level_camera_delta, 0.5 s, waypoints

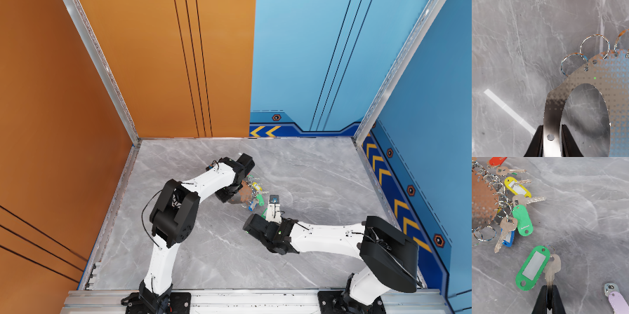R 123 822 388, 8 70 71, 100 -2 -9, 6. L -54 832 504, -22 94 25, 73 -1 69, 19. Camera 896, -1 76 65, 100 1 0

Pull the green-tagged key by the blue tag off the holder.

R652507578483496502494 L356510486498503502481
